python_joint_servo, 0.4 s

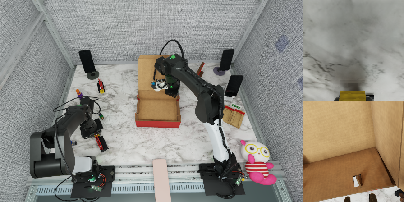R joints 32 132 129 -92 11 -41, 377 -107 121, 3 -21 -98, 96 -28 9, 16. L joints 4 78 40 -53 0 -25, 193 319 28, -1 -1 -100, 49 -87 0, 22. Camera -144 30 856, 55 -1 -84, -2 -100 0
right.servo_j([0.559, 2.296, 2.256, -1.606, 0.191, -0.711])
right.gripper.move(0.016)
left.servo_j([0.075, 1.365, 0.699, -0.917, 0.004, -0.437])
left.gripper.move(0.022)

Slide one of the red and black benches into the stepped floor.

right.gripper.move(0.015)
left.servo_j([-0.023, 1.446, 0.943, -1.073, 0.009, -0.799])
left.gripper.move(0.012)
